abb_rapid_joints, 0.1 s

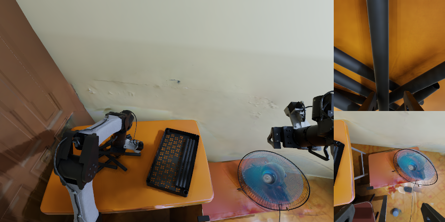R joints -12 77 100 -83 -5 -11, 283 -353 310, 49 -1 -87, 0 -100 1, 92. L joints -8 111 81 -64 -12 74, 336 301 50, -6 23 -97, -99 -13 3, 37. Camera -85 34 819, 68 4 -73, 6 -100 0
T_ROB_R: MoveAbsJ [-12.5,77.1,99.8,-83.2,-5.0,-11.1], vmax, fine, tool0;
T_ROB_R: g_MoveTo 92.0;
T_ROB_L: MoveAbsJ [-8.3,110.5,80.5,-64.4,-11.8,73.7], vmax, fine, tool0;
T_ROB_L: g_MoveTo 37.5;

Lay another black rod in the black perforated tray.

T_ROB_L: MoveAbsJ [-7.8,110.8,78.7,-59.9,-11.5,74.6], vmax, fine, tool0;
T_ROB_L: g_MoveTo 38.3;
